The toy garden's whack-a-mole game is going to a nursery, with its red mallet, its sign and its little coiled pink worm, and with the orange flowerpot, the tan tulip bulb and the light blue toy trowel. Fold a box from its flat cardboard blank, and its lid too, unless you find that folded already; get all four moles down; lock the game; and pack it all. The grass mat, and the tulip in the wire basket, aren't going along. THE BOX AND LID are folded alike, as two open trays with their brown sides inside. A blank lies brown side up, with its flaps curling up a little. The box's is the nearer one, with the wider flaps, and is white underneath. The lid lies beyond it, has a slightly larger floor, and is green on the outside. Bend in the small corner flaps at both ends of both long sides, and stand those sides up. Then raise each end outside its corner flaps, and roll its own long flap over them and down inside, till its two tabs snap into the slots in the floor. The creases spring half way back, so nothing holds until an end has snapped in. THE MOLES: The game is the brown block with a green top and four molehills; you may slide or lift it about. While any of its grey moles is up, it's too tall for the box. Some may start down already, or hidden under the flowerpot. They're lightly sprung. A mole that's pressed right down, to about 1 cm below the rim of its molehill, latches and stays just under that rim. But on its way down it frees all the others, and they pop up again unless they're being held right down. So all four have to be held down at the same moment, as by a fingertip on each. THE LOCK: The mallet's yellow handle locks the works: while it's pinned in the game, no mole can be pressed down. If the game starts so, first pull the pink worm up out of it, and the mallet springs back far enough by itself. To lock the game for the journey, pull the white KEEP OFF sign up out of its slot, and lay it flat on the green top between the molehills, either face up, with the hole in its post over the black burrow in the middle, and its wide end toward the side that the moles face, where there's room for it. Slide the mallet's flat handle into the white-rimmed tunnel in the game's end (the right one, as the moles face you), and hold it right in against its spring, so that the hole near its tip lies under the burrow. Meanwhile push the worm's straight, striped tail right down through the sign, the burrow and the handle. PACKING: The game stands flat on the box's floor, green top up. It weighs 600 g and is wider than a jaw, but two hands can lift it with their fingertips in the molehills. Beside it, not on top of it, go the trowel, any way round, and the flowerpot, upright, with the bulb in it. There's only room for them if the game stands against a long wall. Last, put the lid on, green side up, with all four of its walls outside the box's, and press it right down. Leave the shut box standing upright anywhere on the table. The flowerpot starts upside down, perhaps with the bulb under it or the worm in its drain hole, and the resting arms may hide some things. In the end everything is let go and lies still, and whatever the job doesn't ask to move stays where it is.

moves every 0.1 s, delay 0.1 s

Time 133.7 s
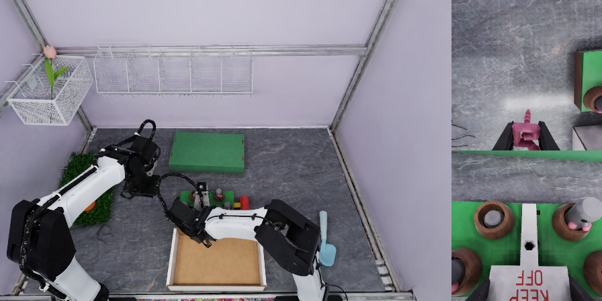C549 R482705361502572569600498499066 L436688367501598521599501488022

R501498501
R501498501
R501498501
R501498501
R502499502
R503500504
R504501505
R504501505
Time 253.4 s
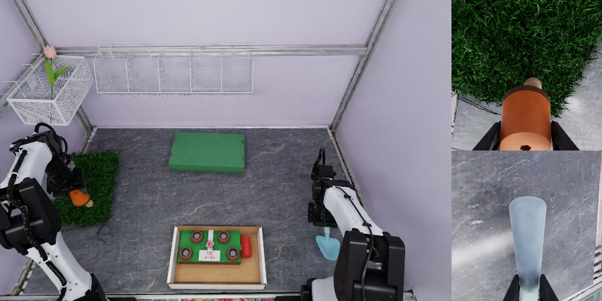C549 R584700344533594504592469476019 L374690367500600500592500540046

R498488501503501499490 L498495503
R498488502503501499490 L498495503
R499488502503500499490 L498494504
R499488502503500499490 L498494504
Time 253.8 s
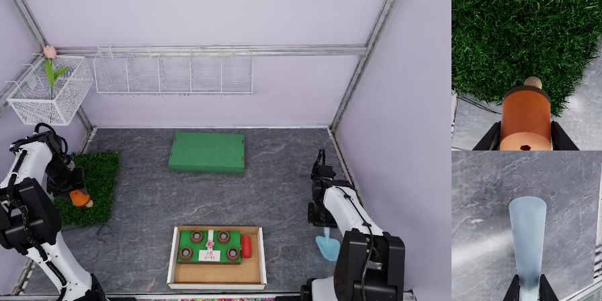C549 R584700344533594504592469475019 L374690366500600499592500540046

R499488502503500499490 L498494504
R499488502503500499490 L498495504
R499488502503500499490 L498494504
R499488502 L498496504
R499489502 L499497503
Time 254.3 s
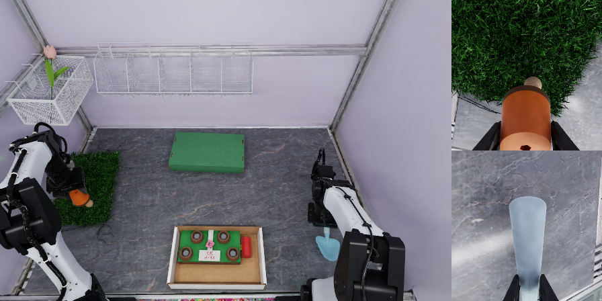C549 R584700344533594504592469475019 L374690367500600500592500540046

R500492502 L499497503
R501496501 L499497503
R501498500 L499497503
R501498500 L499497503
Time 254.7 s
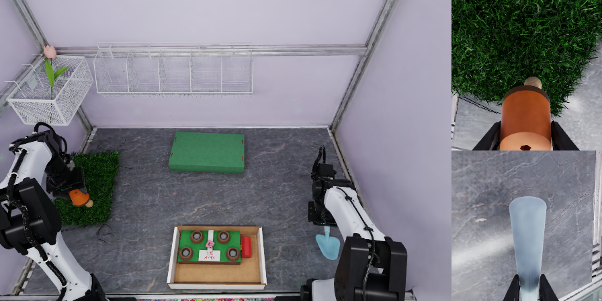C549 R584698344533594506592470475019 L374690367500600500592500540046

R501498500 L499497502
R501498501 L499499501
R501498501
R501498501
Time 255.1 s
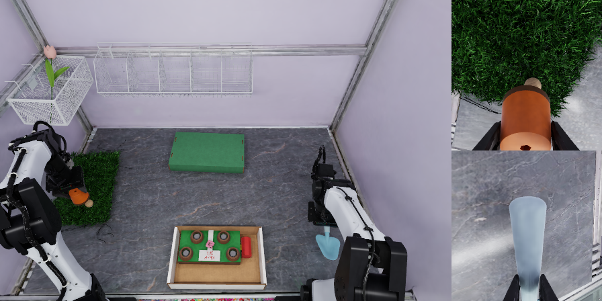C549 R584698344533594506592470475019 L374689367500600501592500539046

R501498501
R501498501
R501498501
R487493502499494502490 L514497499500500496490
R473488503497488504490 L527493498501501492490
R474489503497489504490 L528493498502501491490
R469489501495487506490 L535490497503502489490
R466490498493486507490 L542490496502502487490
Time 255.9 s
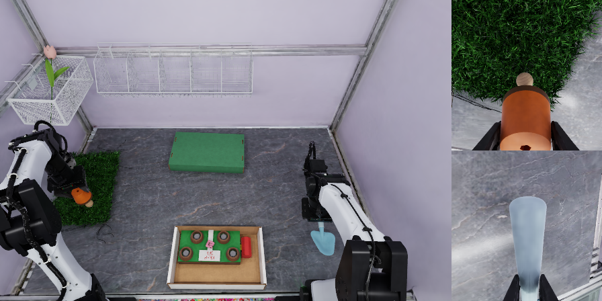C549 R577694346530595509595471485019 L378687367505600503592494538046

R471492497493488506490 L537495495501501488490
R467493497492486507490 L541496494500501487490
R465494495490485508490 L543495493500501486490
R470497495491487507490 L537496493500501488490
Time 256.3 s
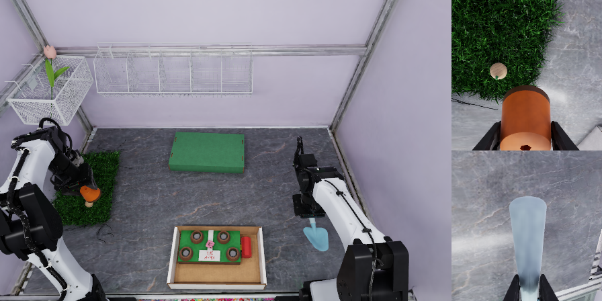C549 R567689348524597510597476499019 L388684367515599505592485536046

R466496497491485507490 L541494493500501487490
R464495496490484507490 L543494493501501485490
R470497497491486506490 L536496494500500487490
R467500491491485507490 L540498495500501485490
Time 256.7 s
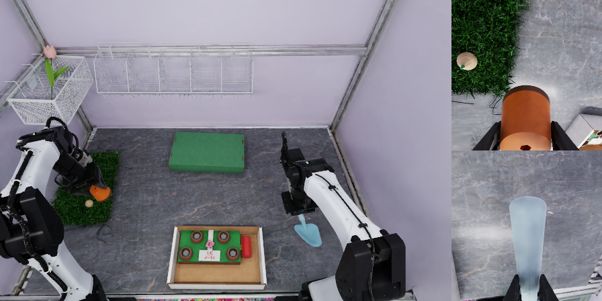C549 R556685349517598509597481515019 L398681366525597507591474533046

R465505484490484508490 L543499497501501483490
R465506484490484507490 L542501497501502483490
R460505484490482508490 L545500499502502482490
R459505485490482508490 L546498501503502480490
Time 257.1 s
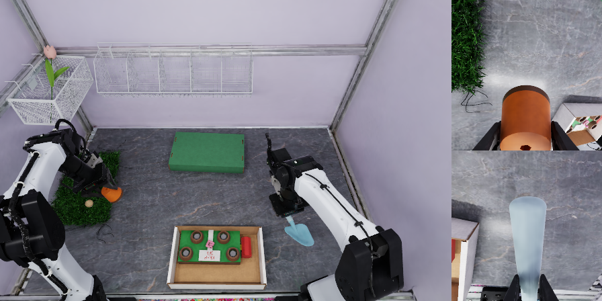C549 R546684346511599506594488531019 L408680364537593506588463531046

R463505486491484507490 L542498501503502482490
R461505484490483508490 L544497502504502481490
R460505483490482508490 L546497502504502480490
R464505485491484507490 L542497502504502482490
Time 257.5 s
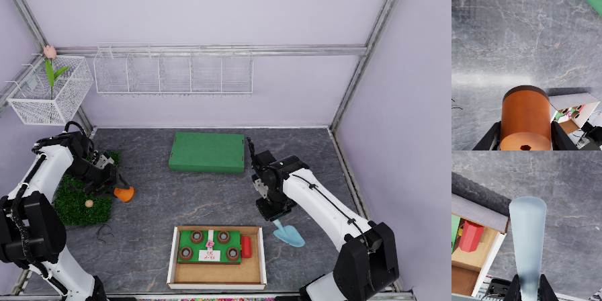C549 R534684342504600502588495547019 L419680364551586507582449527046

R461505484490483508490 L544496503504502481490
R460504484490482508490 L545495503505502479490
R463504485491483507490 L541495502504502481490
R461504483490482507490 L543495502504502480490
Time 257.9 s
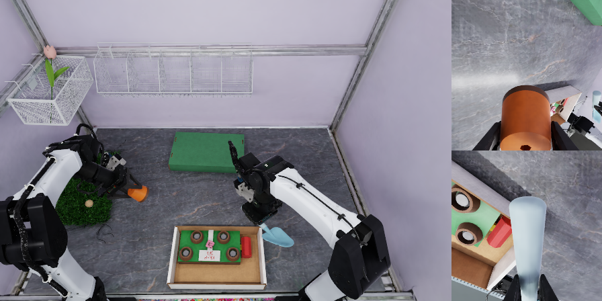C549 R522684339498600497578503562019 L430680364563577508574437524046

R460504482490481508490 L545493504505502479490
R463505484490483507490 L542494503504502480490
R461505483490482508490 L543492503504503479490
R459504483490481508490 L545491504505503479490
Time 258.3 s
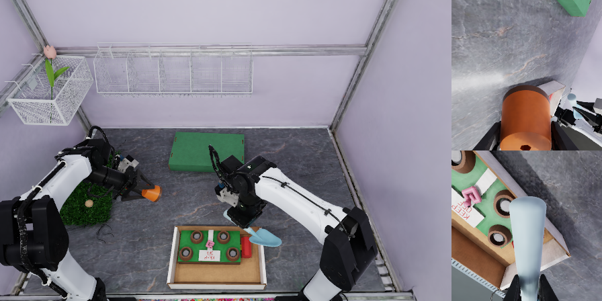C549 R511684336493599492566511574019 L440680364574567509564426520046

R463504484490483507490 L541492502504502480490
R465507476490482507490 L544492503505503478490
R469509468489480508490 L546491506506503475490
R475509470490483507490 L539491506506503478490
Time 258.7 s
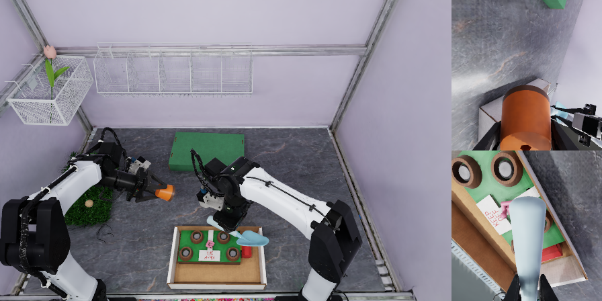C549 R500684331489598485551519584019 L452680365584554509552416517046

R472510468489482507490 L542489506506504476490
R470512468489481508490 L544487508507504475490
R472512472490483507490 L538488506506504478490
R469511470490482509490 L542487505507506476490
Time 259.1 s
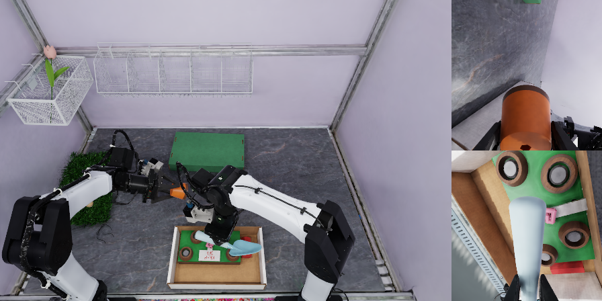C549 R493686321488596476534527590019 L463680365592538509537408513046

R468509470490481509490 L542486507508506475490
R471508473491483509490 L537491505506506478490
R472508474491484508490 L536492503506506479490
R476507476491486508490 L532489503507506481490
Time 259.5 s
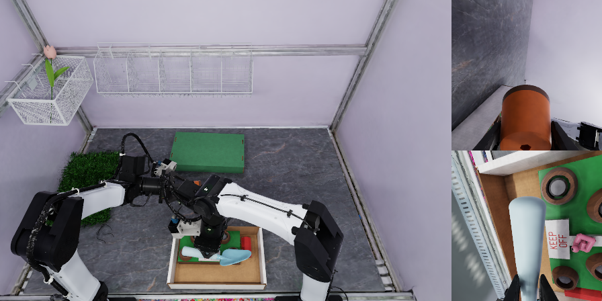C549 R486687314487594470518533593019 L474680368598521508520402510046

R477507478492487507490 L528488501507506482490
R479507479492488506490 L524488498507505484490
R482506483492490506490 L519490495507505487490
R487509488493493504490 L512492493506504491490
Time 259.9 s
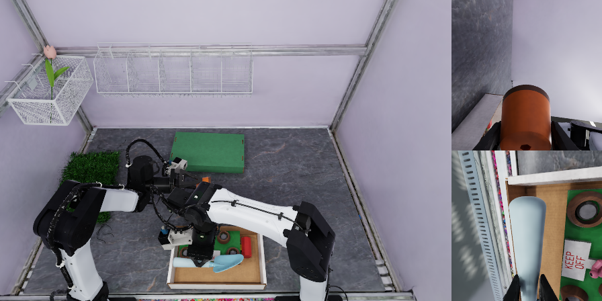C549 R480688309486593465506536593019 L481678370600507506506400507046

R492511492494495503490 L507494493505503494490
R494513493494497502490 L503497493504503496490
R495515493494497502490 L503502493502503497490
R497518492494498501490 L503505493501503498490
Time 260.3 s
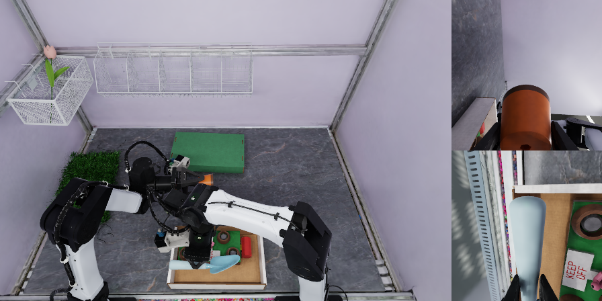C549 R478689309484592465502536593019 L482675370600502506502400503046

R499519492494498500490 L503507492501503499490
R500517492494498499490 L503507492
R499514492494498500490 L503507492501503499490
R499512492494498500490 L503507492
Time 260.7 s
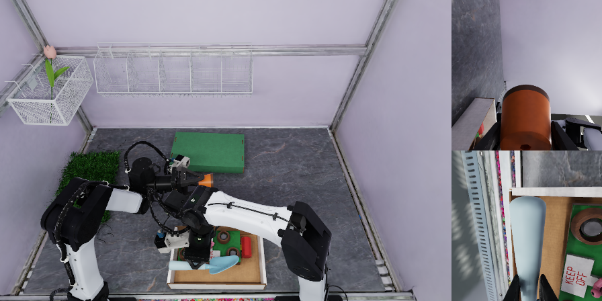C549 R478691309484592465502536593019 L483675370600502506501400503046

R500512491494498499490 L503507492
R501512491493498499490 L503507492
R501512491493498499490 L503507492
R501511491493498499490 L502507493
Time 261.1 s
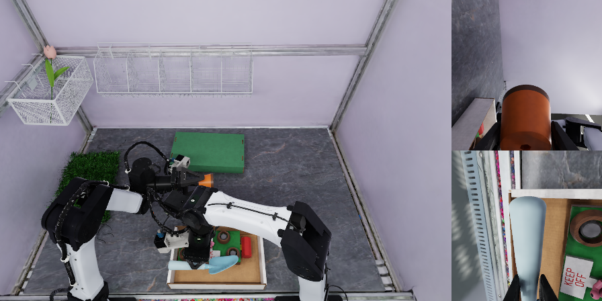C549 R478691309483592465502536593019 L483675370600501505501400503046

R501512491493498499490 L502505493
R501511491494498499490 L502505493
R501511491494498499490 L502505494
R501511491494498499490 L502506494
R501511491493498499490 L502506494
R501512491493498499490 L502505494
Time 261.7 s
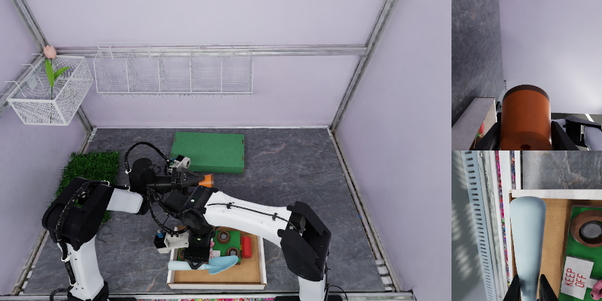C549 R478691309483592464502537593019 L483675370600501505501400503046

R501510493494499499490 L502505494
R501508494495499499490 L502505494
R501506495496499500490 L502505494
R501506495496499500490 L502505494
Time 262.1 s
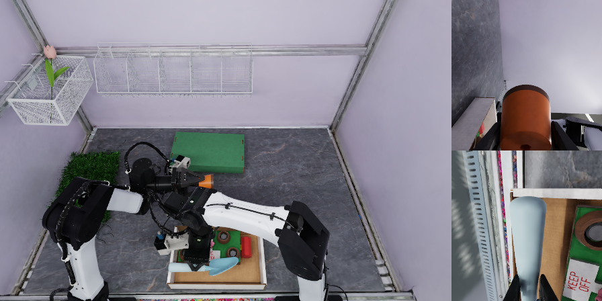C549 R478692308484591463501538593019 L483676370600501505501400503046

R501506495496499500490 L502505494
R501506495496499500490 L501503496
R501506495496499499490 L500501498
R501505495496499499490
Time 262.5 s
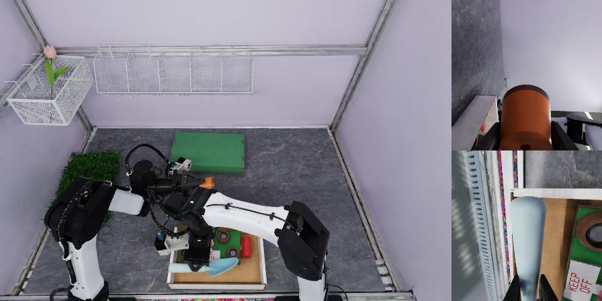C549 R478692308484591462501539592019 L483677368600501503501400503046

R500504496497499499490
R500504496497500500490
R500504497
R500504496
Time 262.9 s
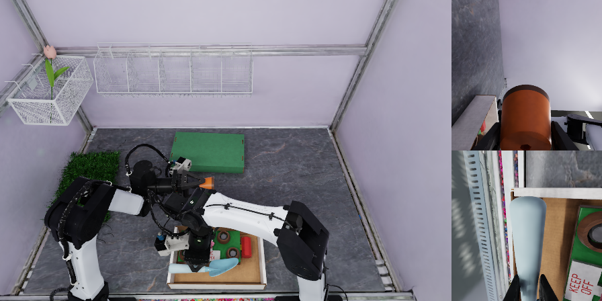C549 R478693308484591462501539592019 L483677368600501503501400502046

R501503497
R501503497
R504507496
R508511496
R508515496
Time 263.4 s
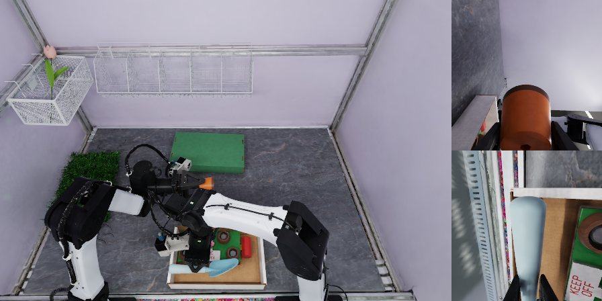C549 R479695307485591461502540592019 L483677368600501503501400502046

R504514498
R499512500
R497513501499499503490
R498515500
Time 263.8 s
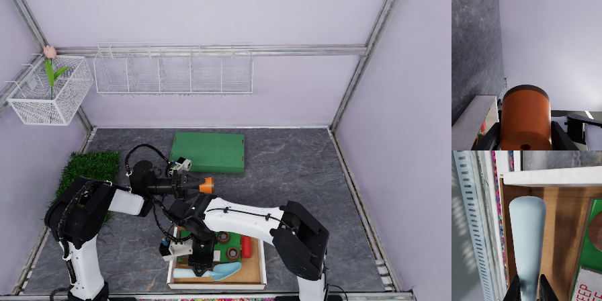C549 R480699307486591461501540592019 L483677368600501503501400502046

R498517499
R499518499
R499517499
R499516499
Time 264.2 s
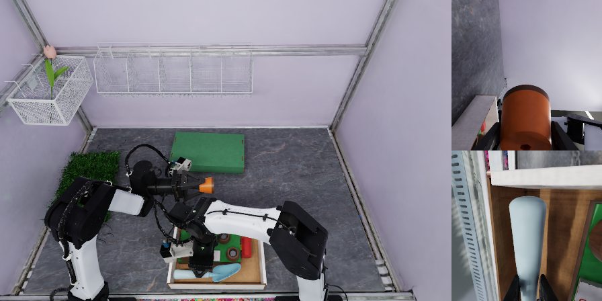C549 R480704307485591461500539592019 L483677368600501503501400502046

R499511499
R500511499
R500511499
R501513498
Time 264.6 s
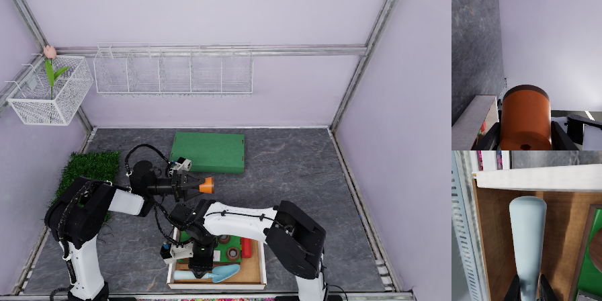C549 R480706307485591461500539592019 L483677368600501503501400502046

R501513497
R501510498
R501507498
R501506498
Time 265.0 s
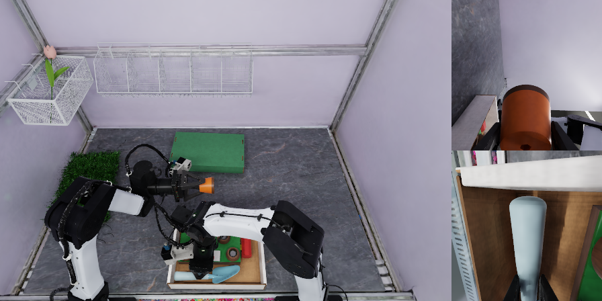C549 R480708307485591461500539592019 L483677368600501503501400502046

R501506498
R501506498
R501506498
R501506498
R501506498
R501506498
R501506498
R501505497
R501506497
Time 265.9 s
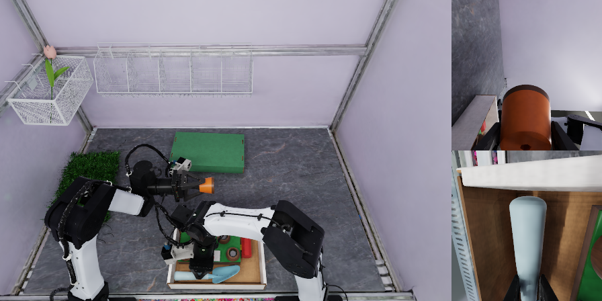C549 R480708307484591461500540592019 L483677368600501503501400502046

R501506498
R501505498
R501504498
R501504498499500499514
R501503498
R501502498499500499509
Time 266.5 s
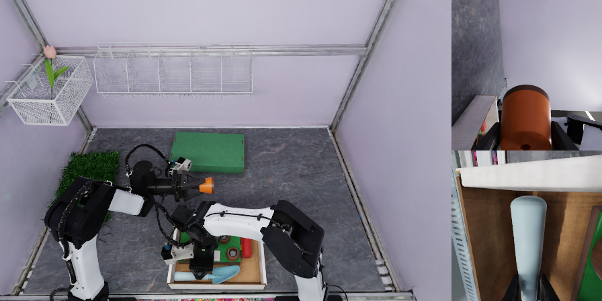C549 R480709307485590460500541591031 L483677368600501503501400502046

R501497500
R501496500
R501496501
R503485505
R505474511
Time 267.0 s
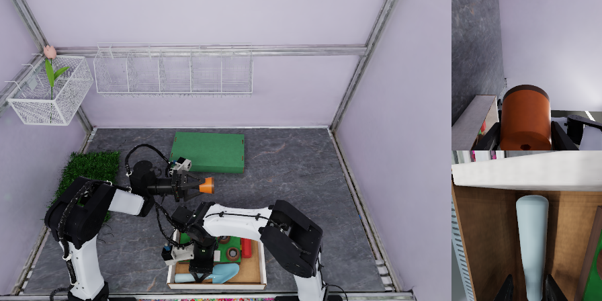C549 R480709306485590459500541591031 L483677368600501503501400502046

R506463515
R507455518
R510453516
R513451514
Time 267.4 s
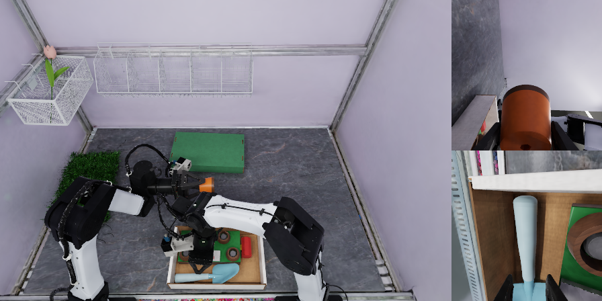C549 R480701312484590459501541591031 L483677368600501503501400502046

R520456517502501506504
R527462521504502514500
R532468524505503519508
R530471525507503523506
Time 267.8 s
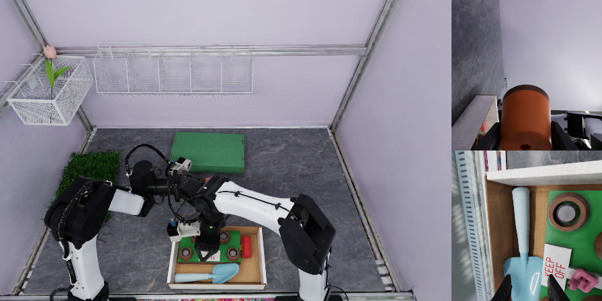C549 R487692319474588461501541591036 L483677368600501503501400502046

R523474526508502525509
R520475526509501526506
R518474527509501527508
R518473527510501528506
